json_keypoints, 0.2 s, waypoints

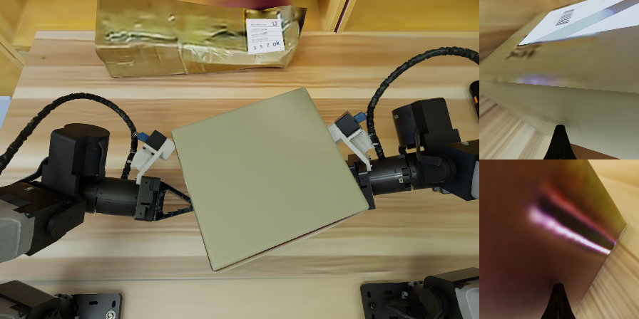R 195 -133 84, 1 88 -47, 62 -37 -69, 0. L 168 84 86, -5 -92 -38, -20 -36 91, 0. Camera 53 11 558, 38 -2 -92, -3 -100 1
{"right": {"points": [194.2, -239.0, 140.6, 188.7, -129.4, 91.0, 201.0, -136.9, 77.1]}, "left": {"points": [174.4, 194.7, 131.4, 166.2, 80.2, 95.2, 170.2, 87.4, 76.9]}}

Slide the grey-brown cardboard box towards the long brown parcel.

{"right": {"points": [215.7, -222.5, 146.4, 212.6, -110.5, 102.4, 225.5, -117.3, 88.7]}, "left": {"points": [213.2, 201.0, 140.3, 222.4, 86.8, 103.1, 226.0, 94.8, 85.1]}}
